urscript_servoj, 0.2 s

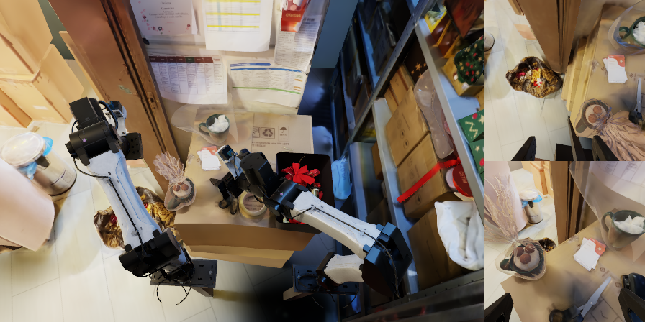R joints 52 79 59 -11 0 0, 265 109 229, 53 68 -51, 79 -61 -1, 95. L joints 33 83 107 -86 11 19, 271 365 323, 49 9 -87, 18 -98 0, 51. Camera -122 42 979, 49 2 -87, 5 -100 1
servoj([0.9055, 1.3783, 1.0348, -0.1883, -0.0067, -0.0024]) # right
rq_move(0) # right
servoj([0.5684, 1.4519, 1.8618, -1.4977, 0.1938, 0.3354]) # left
rq_move(116) # left

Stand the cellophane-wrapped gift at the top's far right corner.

servoj([0.9938, 1.4264, 1.0036, -0.0043, 0.0010, -0.0017]) # right
rq_move(119) # left
